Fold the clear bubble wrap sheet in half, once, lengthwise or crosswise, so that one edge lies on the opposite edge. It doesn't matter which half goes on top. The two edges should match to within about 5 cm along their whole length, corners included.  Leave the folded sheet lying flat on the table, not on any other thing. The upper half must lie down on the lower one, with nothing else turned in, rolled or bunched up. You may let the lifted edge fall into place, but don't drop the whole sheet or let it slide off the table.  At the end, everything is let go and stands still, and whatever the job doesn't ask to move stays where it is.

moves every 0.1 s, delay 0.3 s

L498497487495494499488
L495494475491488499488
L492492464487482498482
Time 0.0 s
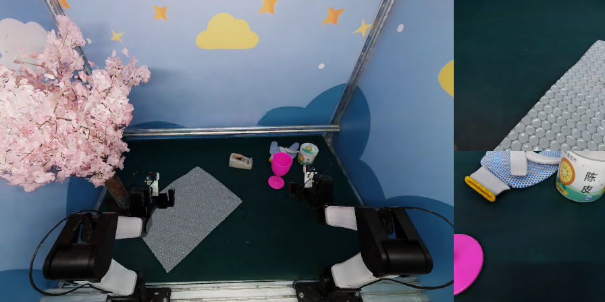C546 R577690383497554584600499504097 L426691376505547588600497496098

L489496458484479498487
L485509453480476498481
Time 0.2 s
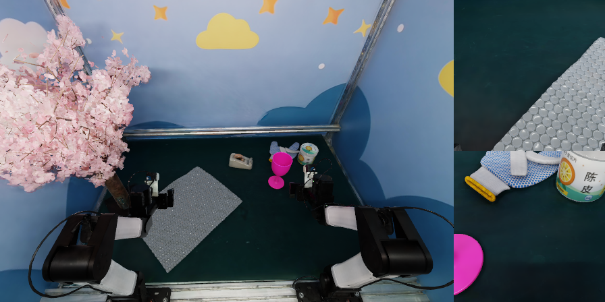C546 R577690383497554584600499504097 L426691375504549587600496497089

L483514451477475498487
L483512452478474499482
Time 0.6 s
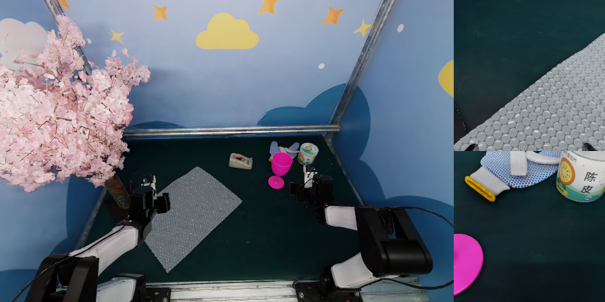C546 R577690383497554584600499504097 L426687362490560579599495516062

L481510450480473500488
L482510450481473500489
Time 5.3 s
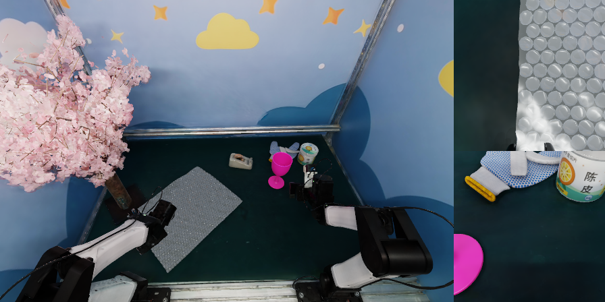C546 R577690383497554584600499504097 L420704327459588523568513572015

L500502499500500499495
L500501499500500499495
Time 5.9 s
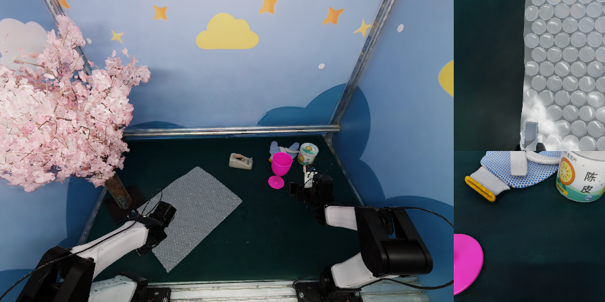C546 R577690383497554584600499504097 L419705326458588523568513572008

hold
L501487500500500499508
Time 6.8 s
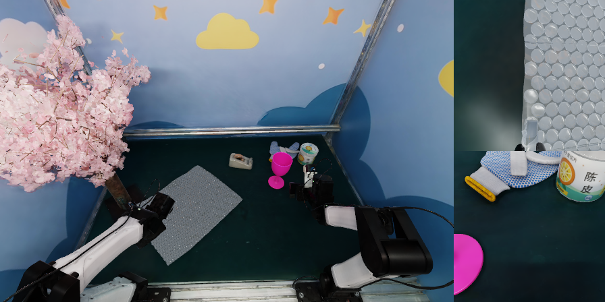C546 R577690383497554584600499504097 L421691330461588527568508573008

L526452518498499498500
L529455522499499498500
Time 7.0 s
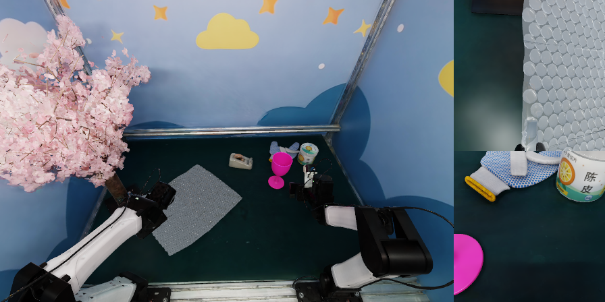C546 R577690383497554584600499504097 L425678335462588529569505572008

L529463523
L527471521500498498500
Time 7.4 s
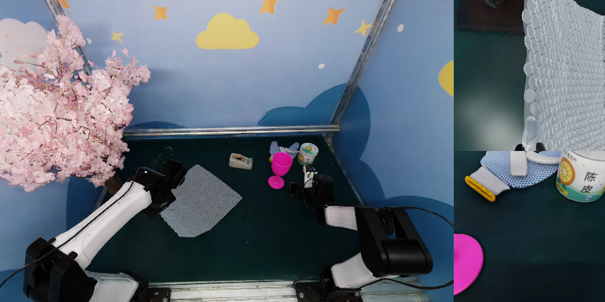C546 R577690383497554584600499504097 L435664345464588530569504572008

L527481522
L527484523501499498500
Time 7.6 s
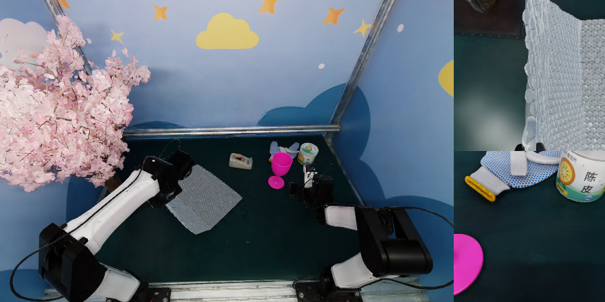C546 R577690383497554584600499504097 L439662349464588530569503572008

L528489524
L528492524501499498500
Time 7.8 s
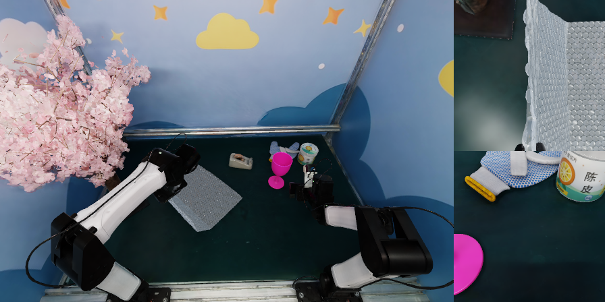C546 R577690383497554584600499504097 L443659353465589530569503573008

L528494525501499498500
L529498525502500497500
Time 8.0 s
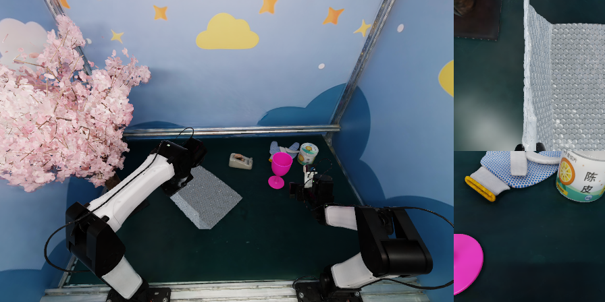C546 R577690383497554584600499504097 L449658359465589531569501573008

L529501526502500497500
L528503525
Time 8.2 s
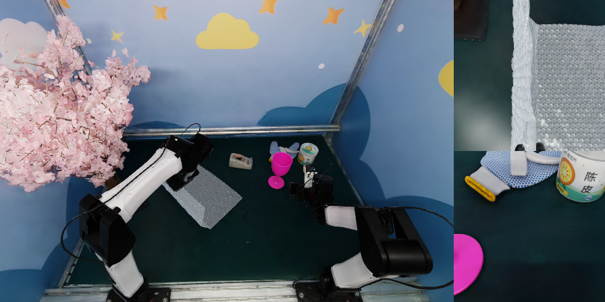C546 R577690383497554584600499504097 L453658364466589531568500573008

L529507526
L529512525501500498500
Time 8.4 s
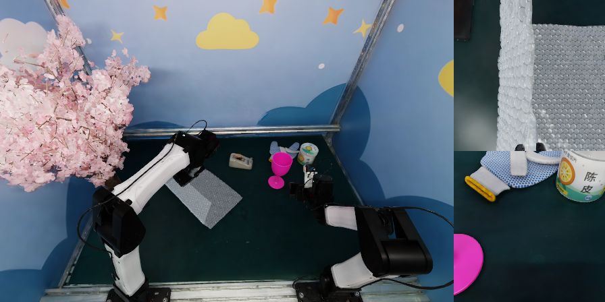C546 R577690383497554584600499504097 L457658368467589532568499573008

L528513523501500498500
L527516523502500497500
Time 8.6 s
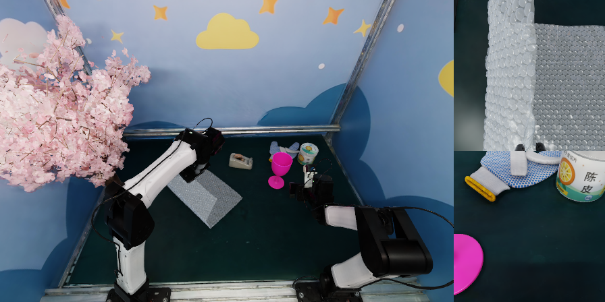C546 R577690383497554584600499504097 L461660373467589533569498573008

L527518523502499497500
L525518522503499497500
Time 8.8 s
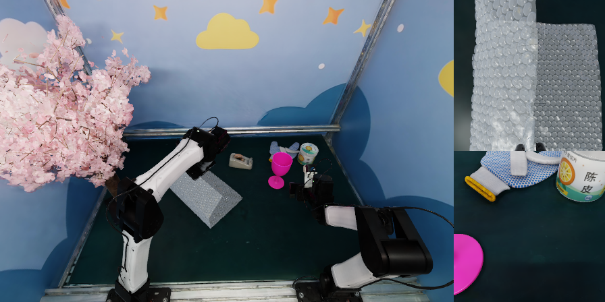C546 R577690383497554584600499504097 L465663377468589533569498573008

L520512516503500497500
L516511512502500497500
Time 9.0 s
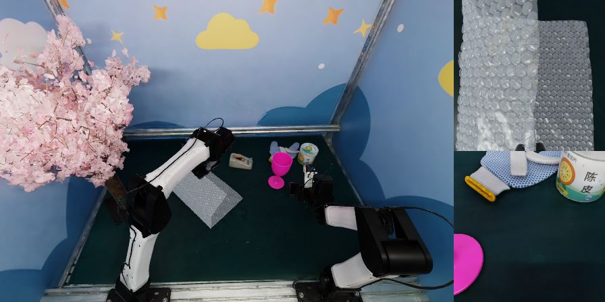C546 R577690383497554584600499504097 L469666381468589533568498573008

L513508510503500497500
L513510510503500497500
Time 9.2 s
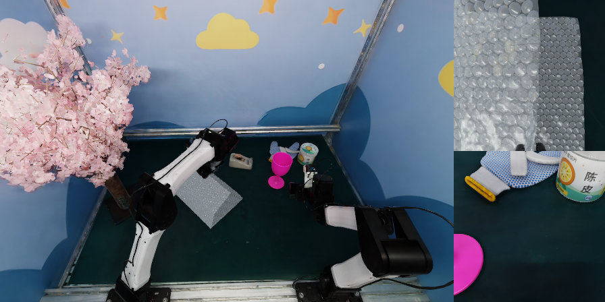C546 R577690383497554584600499504097 L472670384468589533568497573008

L512511509502500497500
L511511507
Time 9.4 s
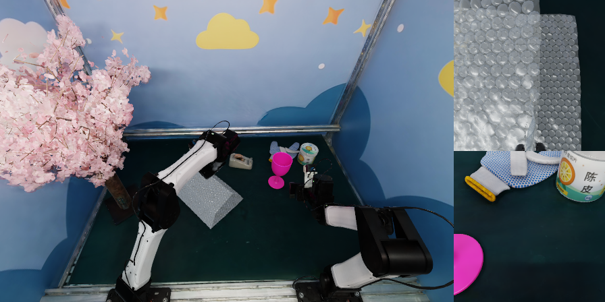C546 R577690383497554584600499504097 L473672386468589534568496573008

L509512505
L508511505
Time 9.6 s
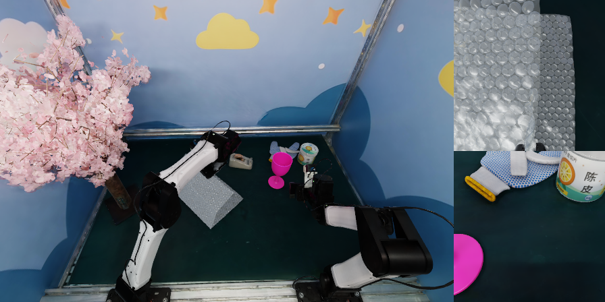C546 R577690383497554584600499504097 L475674387469588535568494573008

L508509504
L508509504
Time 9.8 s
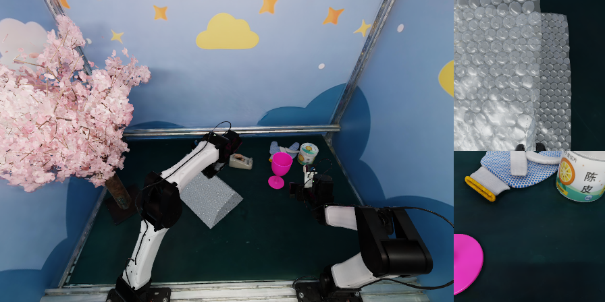C546 R577690383497554584600499504097 L476676389470588536568494573008

L508508503
L507506502
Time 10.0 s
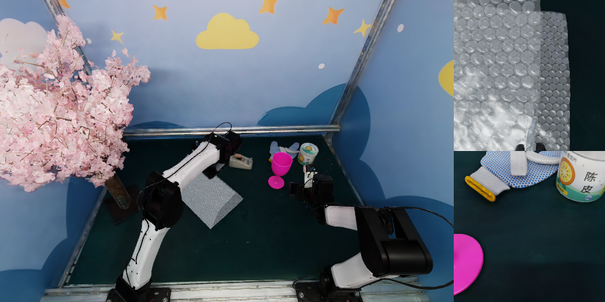C546 R577690383497554584600499504097 L476677389470588536568493573008

L507502501
L506500501
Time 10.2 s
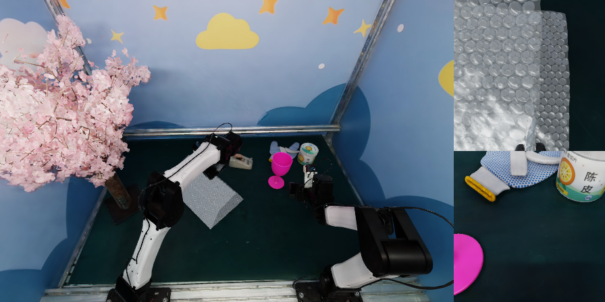C546 R577690383497554584600499504097 L476678390470588536568494573008

L505500500
L505500501
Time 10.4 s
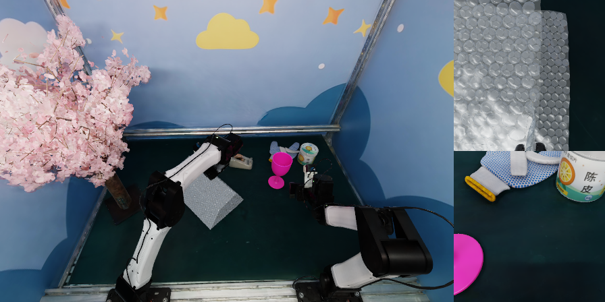C546 R577690383497554584600499504097 L477679390470588536568494573008

L505500501
L505500501
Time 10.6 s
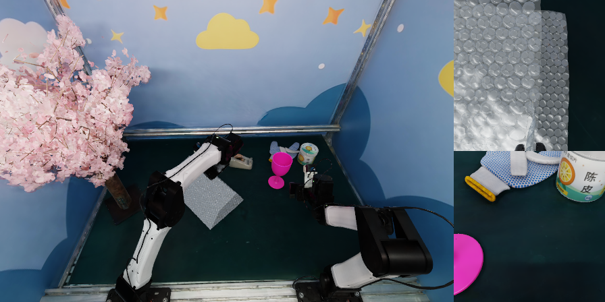C546 R577690383497554584600499504097 L477679390470588536568494573008

L503499500
L501499499
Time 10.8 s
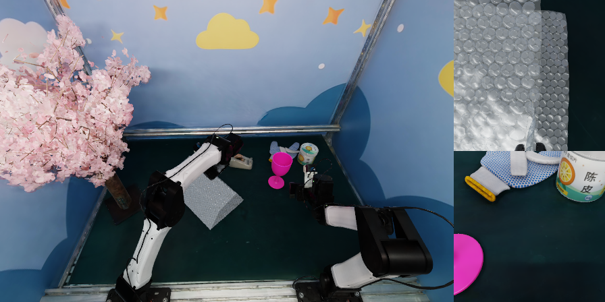C546 R577690383497554584600499504097 L477679390470589536568494573008

L500498500
hold
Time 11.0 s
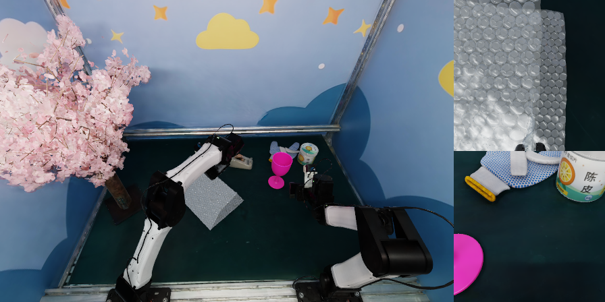C546 R577690383497554584600499504097 L478680390471589536568493573008

hold
hold
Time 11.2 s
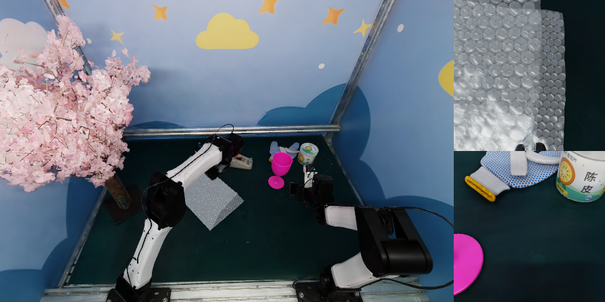C546 R577690383497554584600499504097 L478680390471589536568493573008

hold
hold
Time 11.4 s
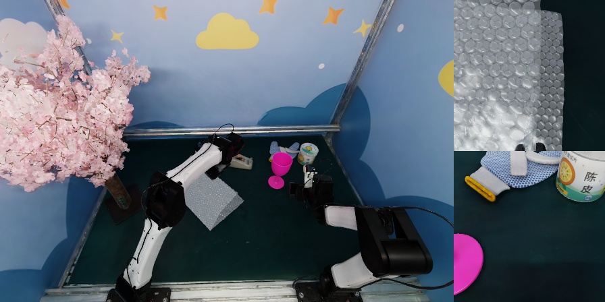C546 R577690383497554584600499504097 L479679390471589536568492573008

hold
L499500499501500500521
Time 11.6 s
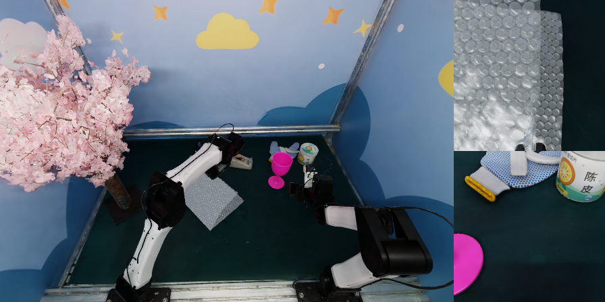C546 R577690383497554584600499504097 L479679390471589536568492573008

L499500500501500500521
L499500500501500500512
hold
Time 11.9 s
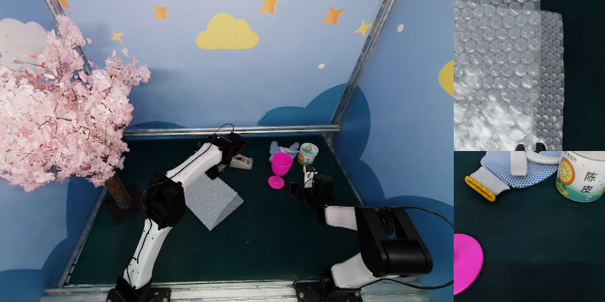C546 R577690383497554584600499504097 L478679390471589536568493573012

L500498500
L500497500
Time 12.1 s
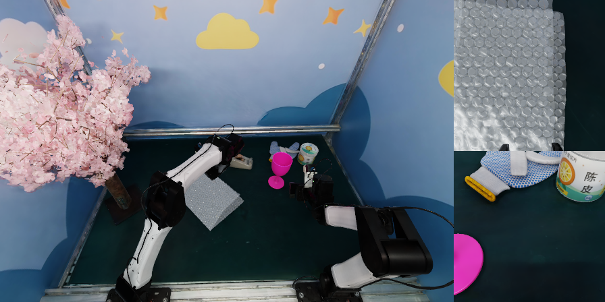C546 R577690383497554584600499504097 L478680390471589535568493573028

L493476487501500499512
L486456474502500499512
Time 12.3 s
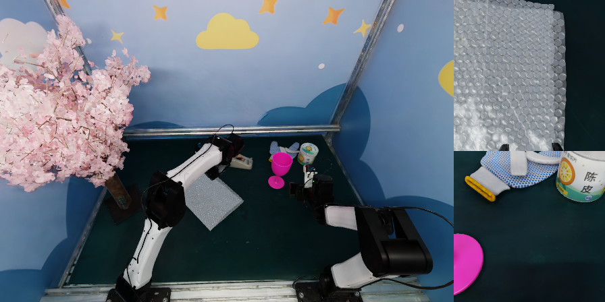C546 R577690383497554584600499504097 L478680390471589535568493573028

L487457476502500499507
L492466484
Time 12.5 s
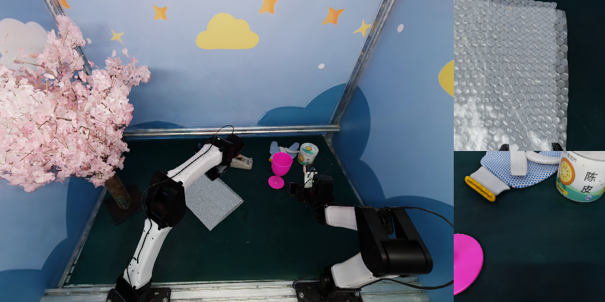C546 R577690383497554584600499504097 L478681390470589535568494573031

L496485493
L497500496
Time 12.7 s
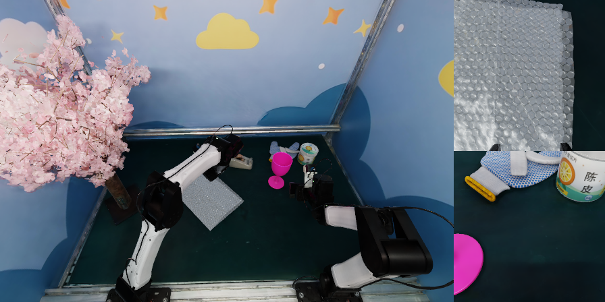C546 R577690383497554584600499504097 L476676386471589535568493573039

L497503497498500502500
L497503498
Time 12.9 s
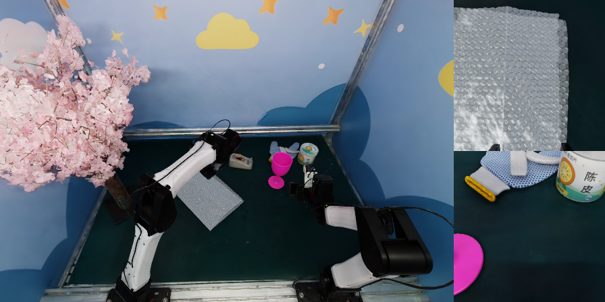C546 R577690383497554584600499504097 L476669384473588538568489573040

L498502498
L499502499
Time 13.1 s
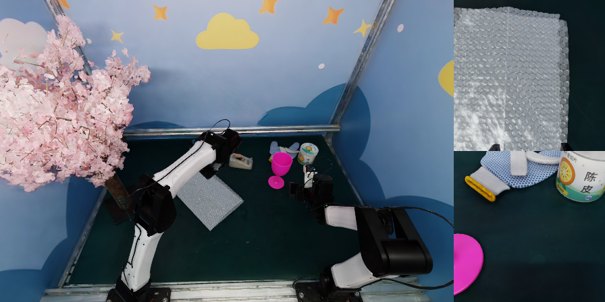C546 R577690383497554584600499504097 L476669384473588538568490573040

L499502500
hold
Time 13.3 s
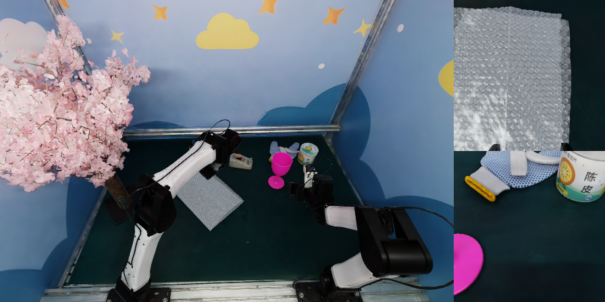C546 R577690383497554584600499504097 L475669383472589537568491573040

hold
hold
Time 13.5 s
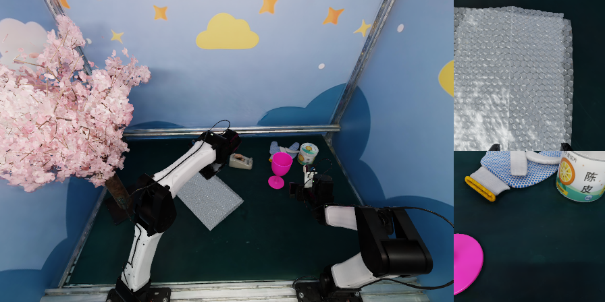C546 R577690383497554584600499504097 L475669383472589537568491573040

hold
hold
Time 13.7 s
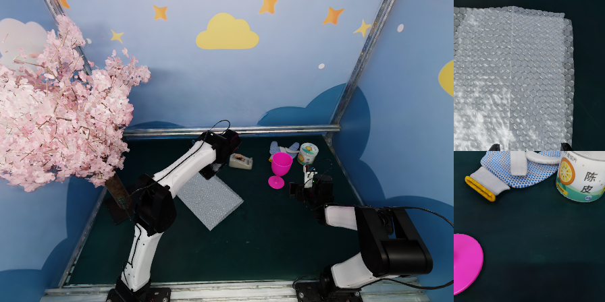C546 R577690383497554584600499504097 L475669383472589537568492573040

hold
hold
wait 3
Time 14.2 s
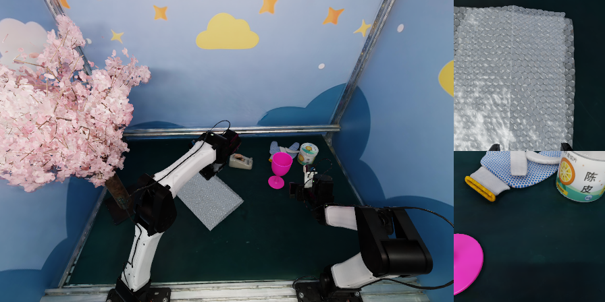C546 R577690383497554584600499504097 L475670383471589536568492573040

L499513501
L497528502
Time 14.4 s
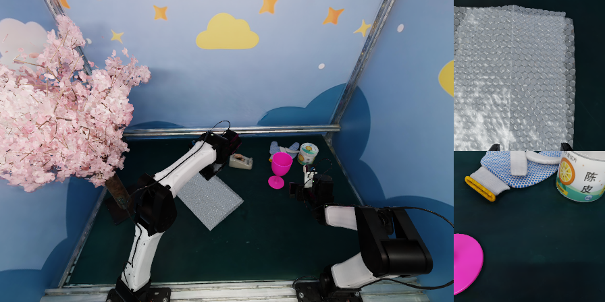C546 R577690383497554584600499504097 L475670383471589536568492573040

L496542501
L498528503
L502522507505501496500
